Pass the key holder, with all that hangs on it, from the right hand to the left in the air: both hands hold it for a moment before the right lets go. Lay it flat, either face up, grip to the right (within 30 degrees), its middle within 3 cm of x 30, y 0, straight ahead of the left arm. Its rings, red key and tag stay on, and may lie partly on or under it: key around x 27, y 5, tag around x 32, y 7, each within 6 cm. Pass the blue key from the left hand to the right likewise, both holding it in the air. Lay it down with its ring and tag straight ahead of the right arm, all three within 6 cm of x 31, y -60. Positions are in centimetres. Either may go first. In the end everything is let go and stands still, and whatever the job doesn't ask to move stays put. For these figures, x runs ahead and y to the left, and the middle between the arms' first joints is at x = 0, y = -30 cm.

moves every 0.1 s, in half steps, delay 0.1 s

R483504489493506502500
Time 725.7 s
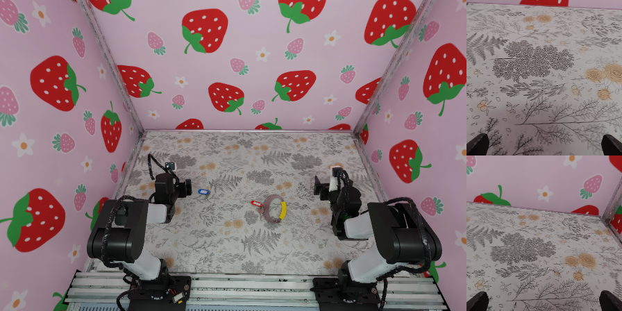C550 R594692382502520598599488500090 L438705387499551586600499502090

R468510476486512507500
R448512460478522511489
R447518448474532515489
R474528453474534512494
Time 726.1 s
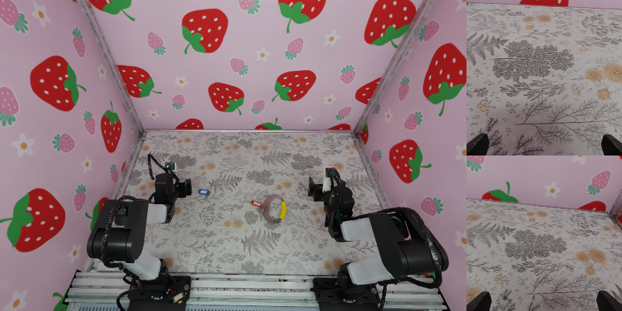C550 R585691379502525597600490500083 L438705387499551586600499502090

R485538452469540513492
R482538449466544513492
R480526455473538511500
R479524449473540511492
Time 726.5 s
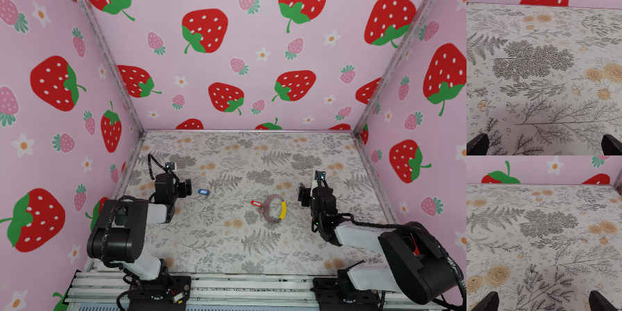C550 R575694373509538592600496491073 L438705387499551586600499502090

R483532442468544510492
R486528447474540507500
R482530444472540506493
R484540435466544503493
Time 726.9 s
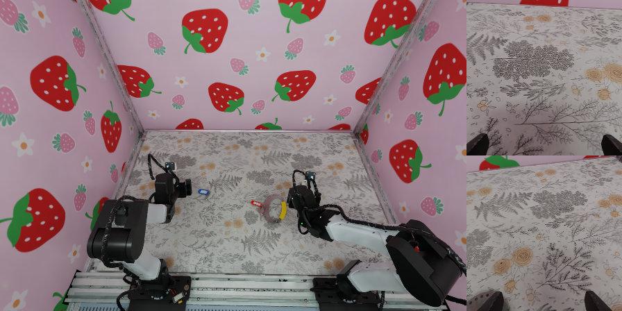C550 R566695368516550585598503480064 L438705387499551586600499502090

R491536441470538501500
R487530437473536501493
R492532434474538500493
R494528444477534497500
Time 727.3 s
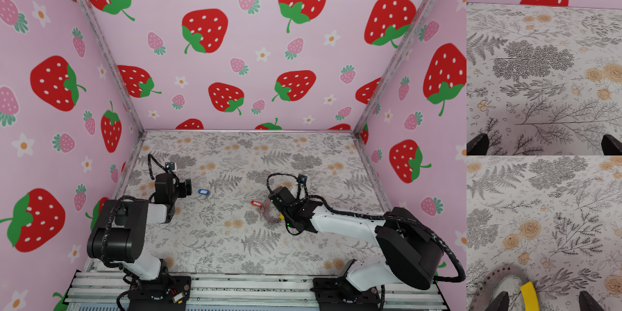C550 R557699361522563574594505467055 L438705387499551586600499502090

R495526447484528494500
R504524451488522493500
R498522455489516491500
R499518463492514491500
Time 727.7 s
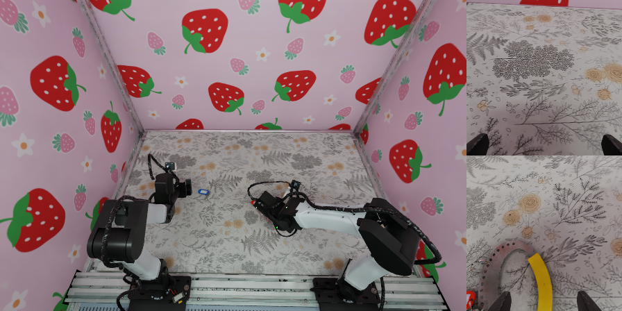C550 R550702355527570567591505458053 L438705387499551586600499502090

R507512472495512491500
R510512475495508491500
R512512476496506489500
R508510478496504489500
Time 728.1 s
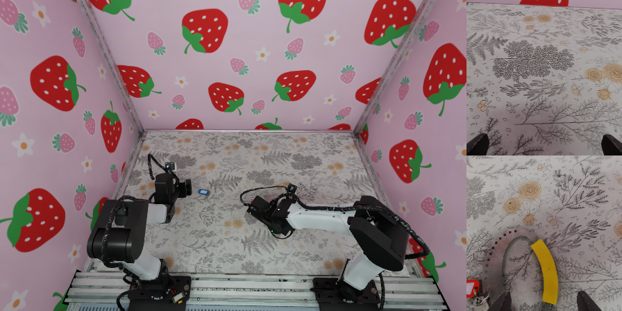C550 R547704353529571565589506454053 L438705387499551586600499502090

R505510481496504489500
R507510482496504489500
R507510482497504487500
R512510482497504487500
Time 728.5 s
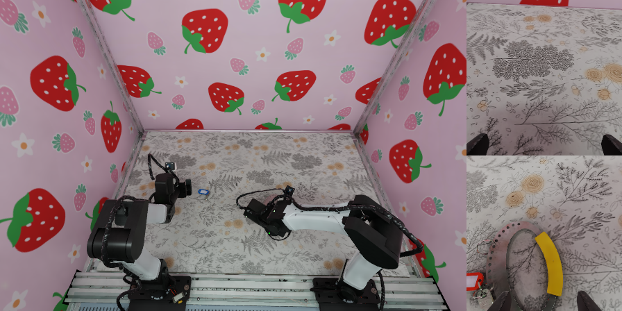C550 R545705351529571564589506454053 L438705387499551586600499502090

R517506486497502487500
R523502488497502487500
R523502488497502487500
R523502488497502487500
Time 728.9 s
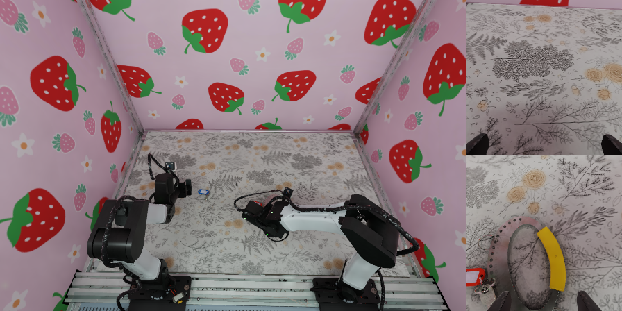C550 R544706351529571564588506454053 L438705387499551586600499502090

R523502488497502487500
R523502488497502487500
R523502488497502487500
R520502491497502487500
R519502492497502487500
R519502492499500489500
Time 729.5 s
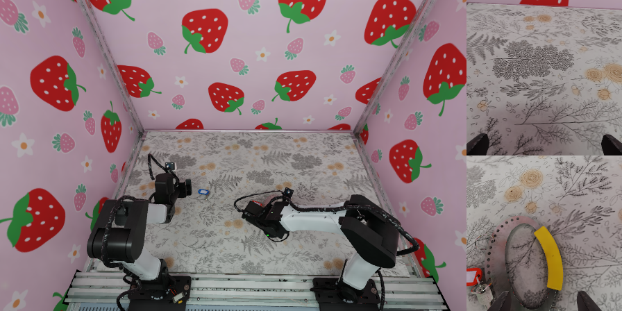C550 R544706350529571564588505453053 L438705387499551586600499502090

R518502494499500489500
R518500494499500489500
R516500493499500489500
R516500493499500489500
R518500494499500489500
R518500494499500489500
R518500494499500489500
R518500494499500489500
R517500496499500489500
R515500494500500490500
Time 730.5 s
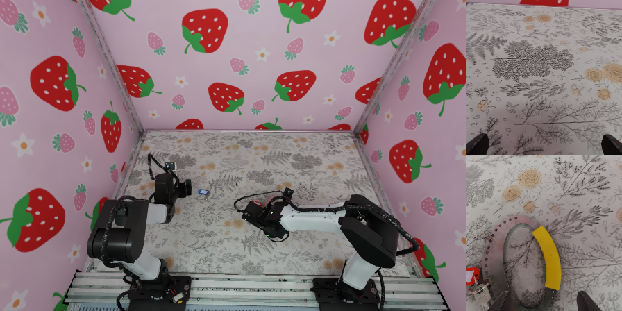C550 R545706350530571563588504453053 L438705387499551586600499502090

R513500497501500493500
R511500499501500493500
R511500499501502493500
R511500499501502493500
R511500499501502493500
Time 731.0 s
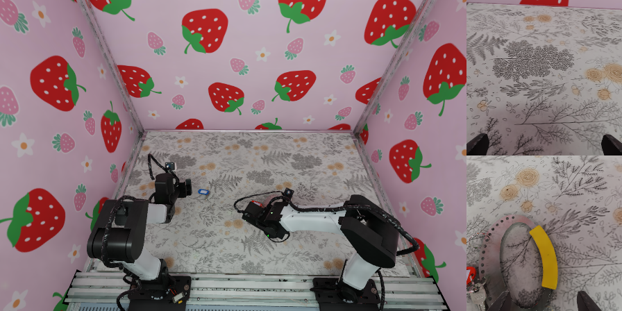C550 R545706349531572563588503453053 L438705387499551586600499502090

R508500499
R507498501
R507498501
R506498502
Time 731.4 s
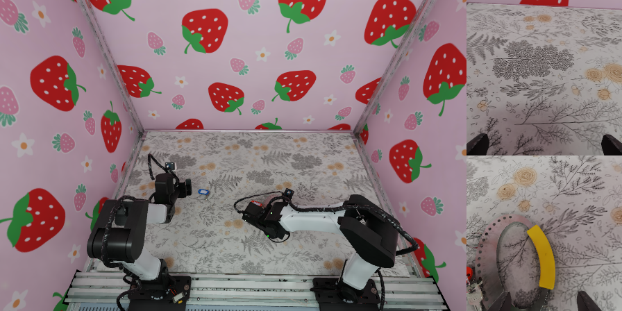C550 R546706349532572562588502453053 L438705387499551586600499502090

R506498502
R509502505
R512506507
R514512509502500494500
R515516510501500493500
R518518510501500493500
R522516511501500493500
R522516511501500493500
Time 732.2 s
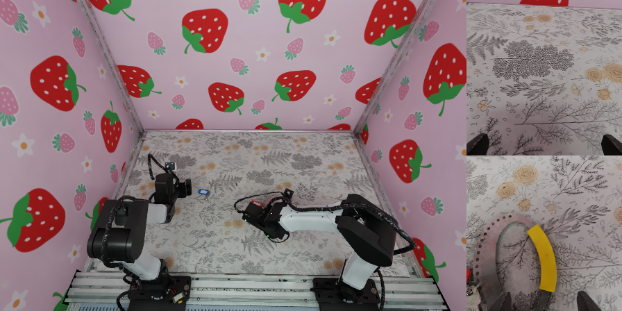C550 R546708350532572562588502453053 L438705387499551586600499502090

R520516511501500493500
R518516512501498493500
R520518511499498492500
R521518509499500492500
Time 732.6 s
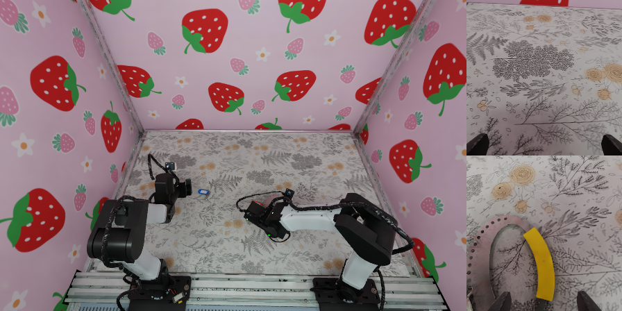C550 R548710351532571562588501453053 L438705387499551586600499502090

R520518511501500493500
R520518511501500493500
R521516509501500493500
R518518510501500493500
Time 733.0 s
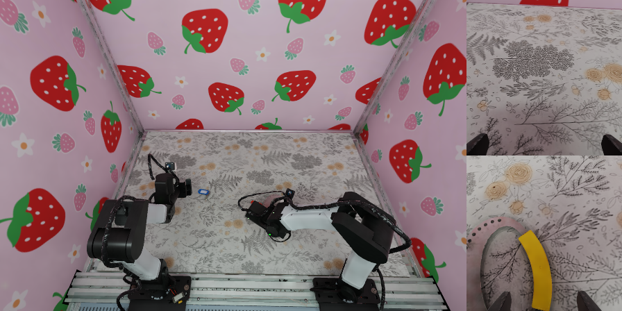C550 R549712352533571562588499453053 L438705387499551586600499502090

R518518510501500493500
R518518507501500493500
R518518507499500494500
R515520504
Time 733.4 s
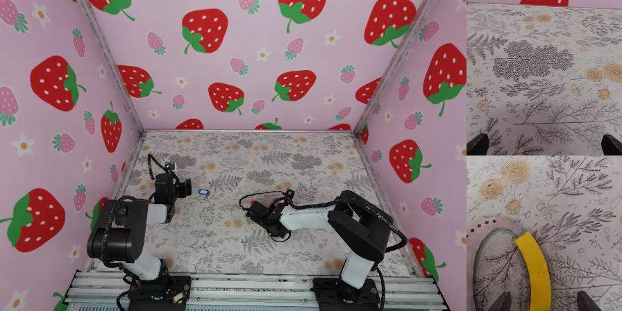C550 R550714353534571561588498453053 L438705387499551586600499502090

R513516506
R512518502
R512520502
R512518502
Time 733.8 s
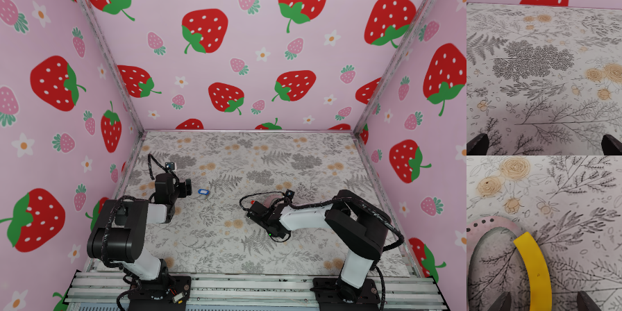C550 R550716353534571561589498454053 L438705387499551586600499502090

R513520503
R512520502
R513518500
R514522499
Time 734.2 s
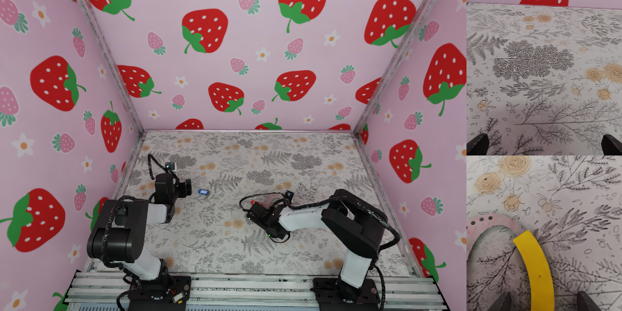C550 R550718354533571562589499454053 L438705387499551586600499502090

R515528497498500493500
R517528496497500495500
R518534491495500493500
R519540487492500494500
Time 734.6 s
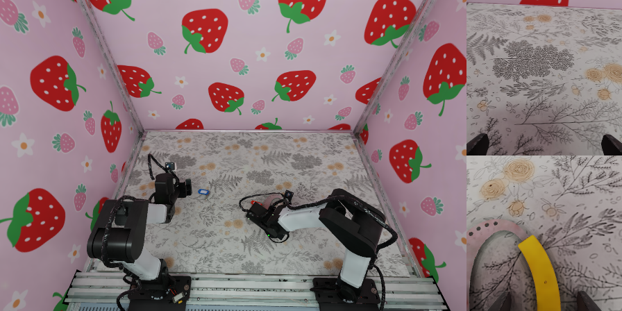C550 R549718355533569565588501453053 L438705387499551586600499502090

R519540487489500494500
R500500500500500500500
R500500500500500500500
hold
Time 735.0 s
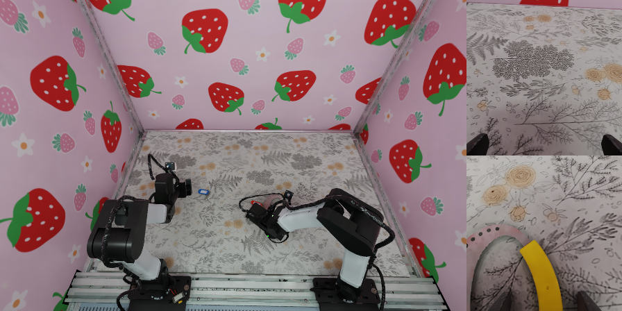C550 R549718356534566567588502453053 L438705387499551586600499502090

hold
R503502500498500499460
R503502500498500499460
R503502500498500499467
R503502500500500500482
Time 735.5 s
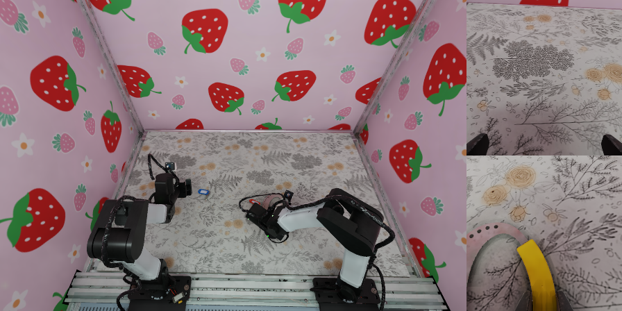C550 R549718356534566567588502453019 L438705387499551586600499502090

R503502500498500499482
R503502500500500500483
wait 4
R497482500 L517492496496508502500
R493464499 L532486490491518505500
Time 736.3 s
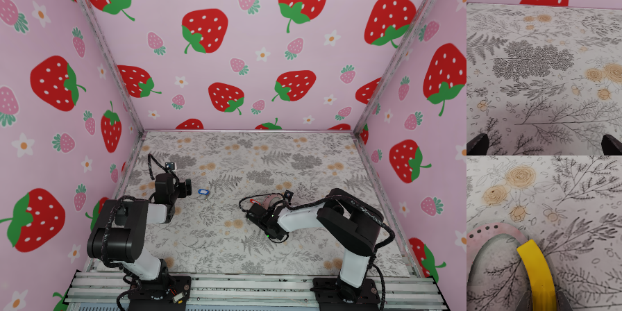C550 R549718356534566567588502453019 L438705387499552586600499502090

R486436501499498502490 L555472483485530509491
R478410505 L572452484485540511490
R464400506499488504490 L585448482483546512488
R455406504496478502490 L586458475477548512493
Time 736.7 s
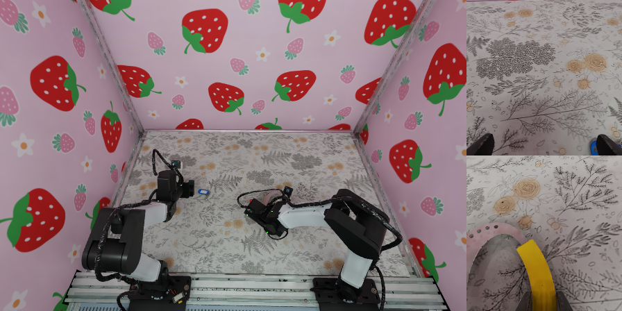C550 R547710357534566567588502453019 L445701385508557582599502489080

R450422501493464499490 L583470465470548514491
R442430501490454497490 L583472459470548514494
R431434505491452498490 L584470458470550514490
R417434510493452502490 L582468456470550514493
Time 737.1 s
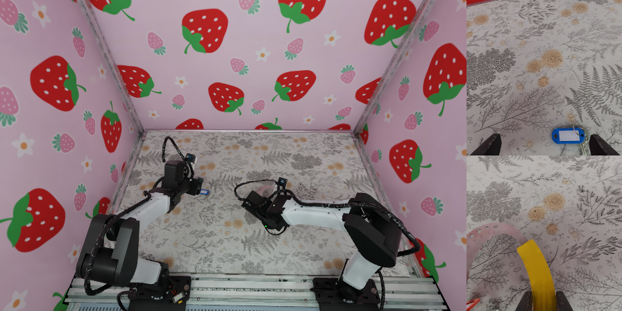C550 R541700358524569569595500468019 L458695383522566572594506466069

R406442511495462503490 L578468455470548514491
R400448511498472506490 L577472454470548514494
R421462511499482504490 L554492459473536511500
R432484507497490500490 L554494456473536511493
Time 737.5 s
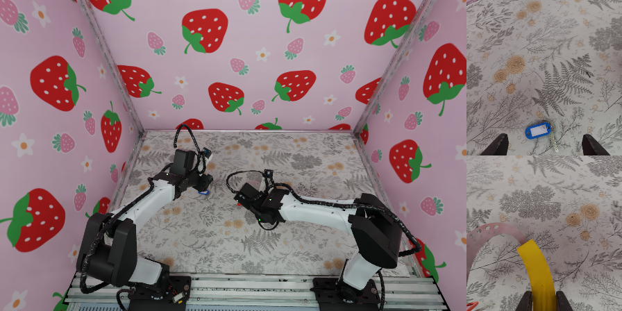C550 R528691360510570571599501485019 L471687381532574559583507445059

R443492503497494497490 L560488456471540513493
R453490503 L576476459471544513491
R469488500 L577472460473544511494
R489488501 L550486461477534509500
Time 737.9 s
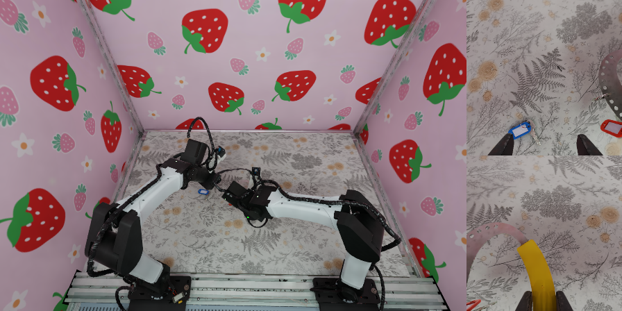C550 R520691361509571570599498489019 L481684378537582544571505430049

R492490501 L541502466479524506500
R489488501 L536510472482518506500
R487488503502502507490 L544508482486516504500
R487488503502502507490 L540502486490514502500
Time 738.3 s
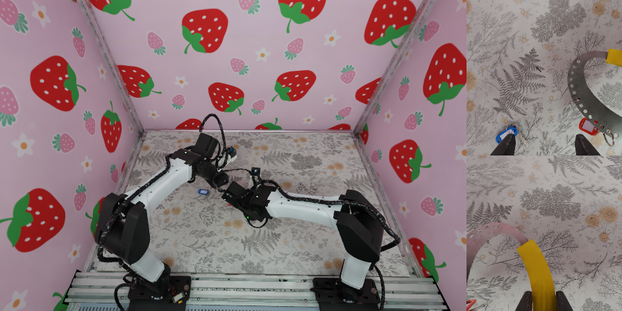C550 R520691361510571570599497489019 L488683376538586533563502422047

R487488503502502507490 L530500491493508499500
R486488504502500507490 L525500495496506499500
R486488504502500507490 L523500498
R486488504502500507490 L524500499
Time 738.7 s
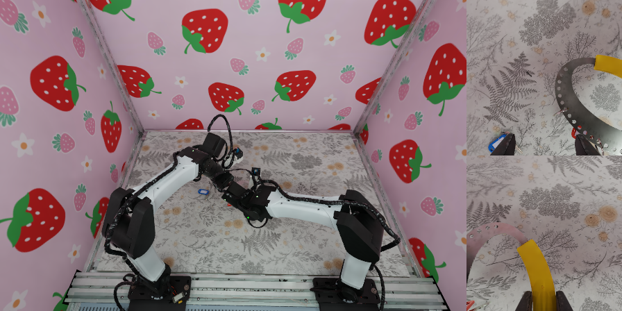C550 R520691361510571569599497489019 L493685375538588529559501420047

R486488504502500507490 L523498501
R486488504502500507490 L523498503
R486488504502500507490 L519496502
R487488503502500507490 L515494504
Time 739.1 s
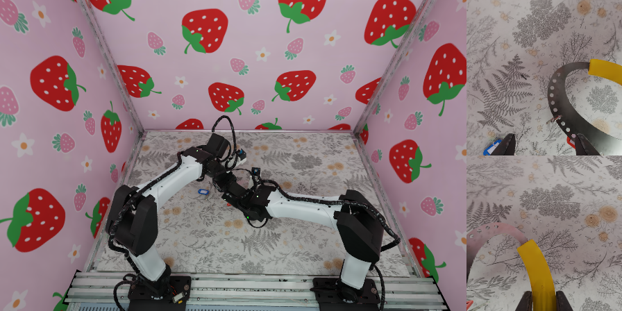C550 R520691361510571570599497489019 L495686375538588528558500419047

R490492502 L509492505
R492494501 L509492505
R494496501 L507492504
R494496501 L507492504
R494496501 L507492504
R494496501 L507492504
R494496501 L507492504
R494496501 L507492504
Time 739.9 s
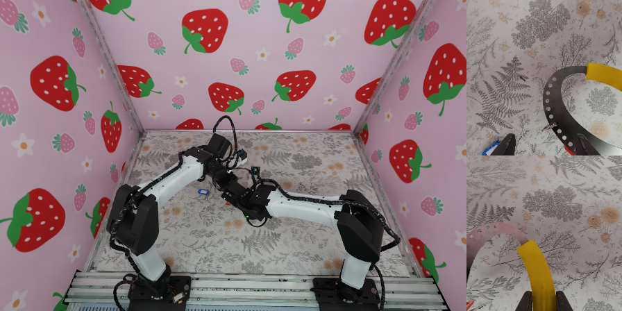C550 R519690361509571570599498489019 L496686375539588528558500419047

R494496501 L506492502
R494496501 L503496500
R494496501
R494496501
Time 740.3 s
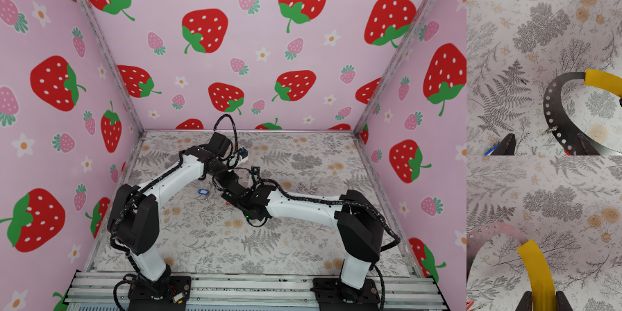C550 R519690361509571570599499489019 L497685376539587529558500419047

R497496500
hold
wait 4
L513514503
L525526510
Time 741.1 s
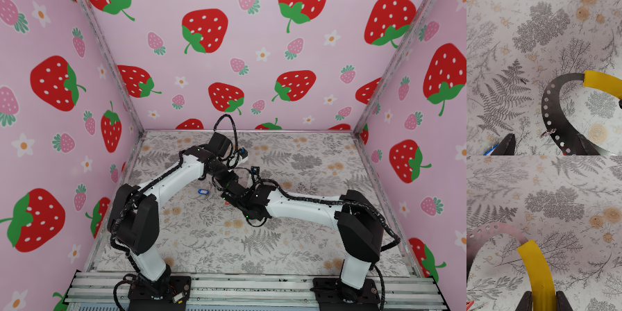C550 R519690361508571570599500489019 L497685376539588528558500419047

L524524512
L524522518
L521514522
L522512523507498498500
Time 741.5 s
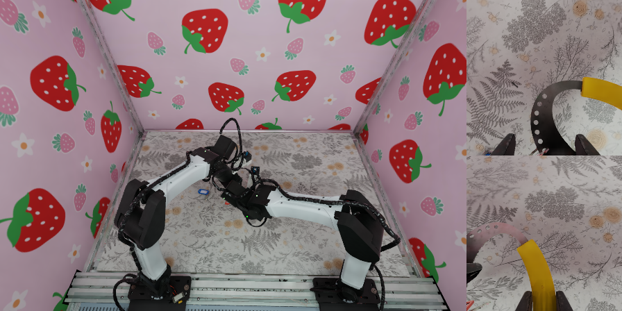C550 R519690361508571570599500489019 L500690376539589525558498418047

L521512522506498499500
L515508520506498499500
L510506519507498498500
L509508518507498498500
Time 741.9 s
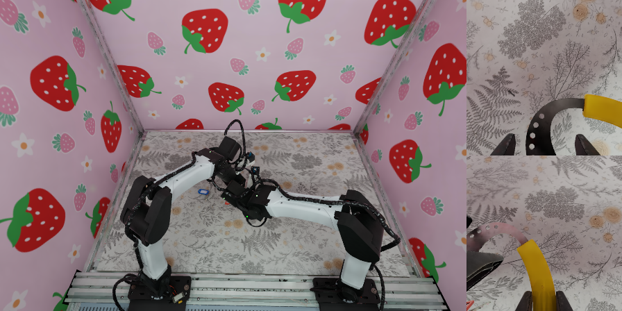C550 R519690361508571570599500489019 L503693377539589525557498418047

L507512516506498499500
L507518514
L504516511
L502508510
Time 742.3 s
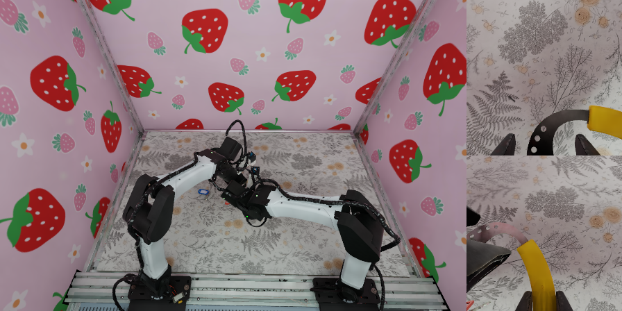C550 R519690361508571570599500489019 L505695379539588526558498418047

L499504507
L499502507
L498504506
L498504506
L498504506
L498504506
L498504506
L498504506
L498504506
L498504506
L497504503
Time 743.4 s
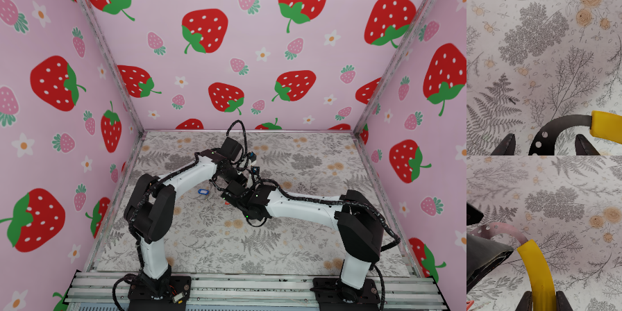C550 R519690361508571570599500489019 L505695379539588527558499418047

L496504502
L496506499
L497506497
L497506497
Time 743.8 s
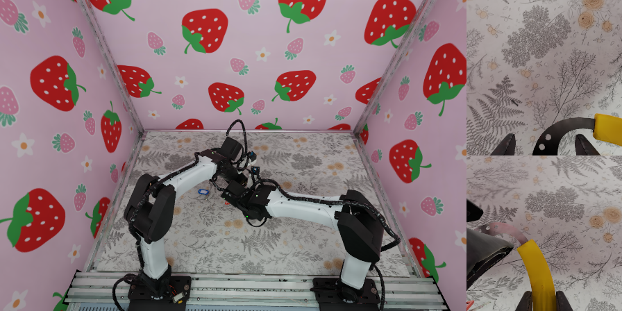C550 R519690361508571570599500489019 L505695380539588528558500419047

L497506497
L497506497
L497506497
L497506497
L497506497
L497506497
L497506497
L497506497
L498504499
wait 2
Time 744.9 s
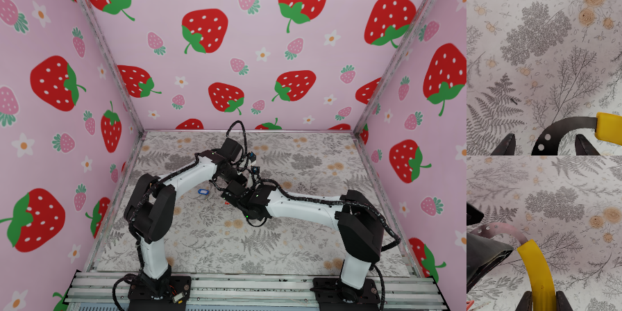C550 R519690361508571570599500489019 L505696380539588527558500419047

hold
L500498500500500500460
L500500500500500500460
L498500499500500500473
L496500499502502501477
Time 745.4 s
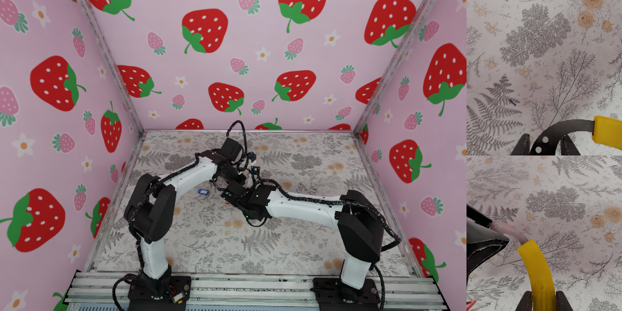C550 R518690361507571570599501488019 L505695380540588527559498419024

L496500499502502501477
L494500501502502501477
L494500501
L496500499
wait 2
L494500501
L494500501
L496498499
hold
L496498499
L496498499
L494498501
L496498499
hold
R500500500501500498531
R500500500501500498531
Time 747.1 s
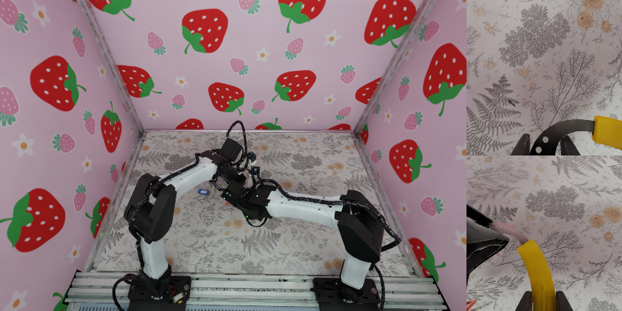C550 R519690361508571570599501489021 L505696380540588527559498419024

R500500500501502498524
L502492501
L504492501
L504490501
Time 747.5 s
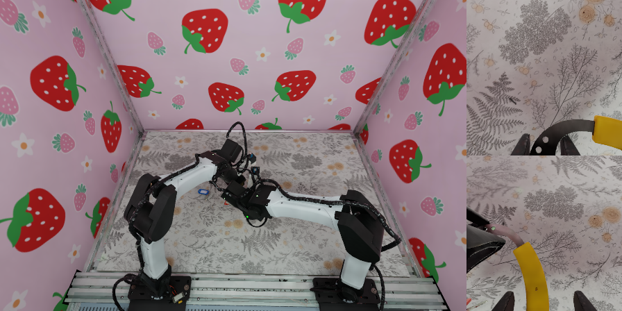C550 R519690361508571570599499489048 L505697379539588527558500418024

R495484496 L504490501
R495470488500502503500 L503490503
R499462486495498509500 L492490501
R506460484491496514500 L479492501500500497490
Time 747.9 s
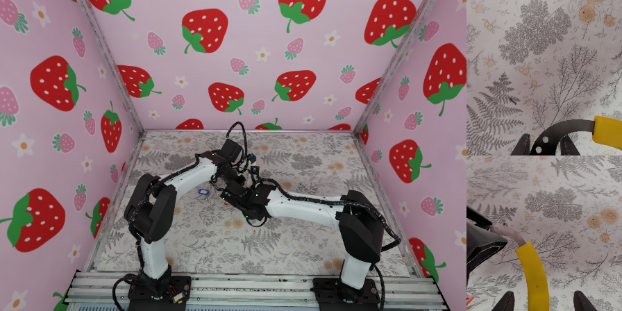C550 R519688360509571570599499489048 L505697379539588527558500418024

R515472491482492522500 L451492496500504497490
R515492497476488527500 L426486496500506497490
R517514501474486522500 L429476496502506494490
R513526500471484523500 L431468493504510493490
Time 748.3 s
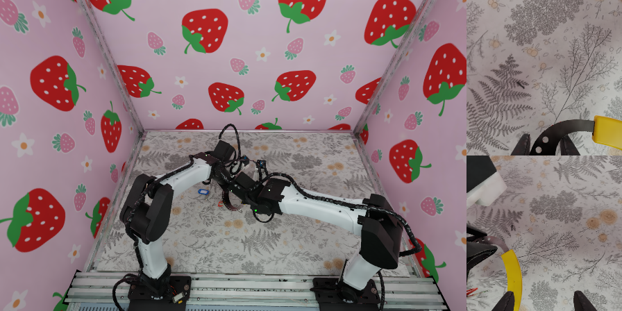C550 R522680360500574567599508491048 L496699379536590526557500418024

R501528498471480526500 L435472488502512491490
R499522502472478531500 L427480484500514490490
R490516500480482525500 L449482487499512492490
R487512500480482528500 L451482483499512492490
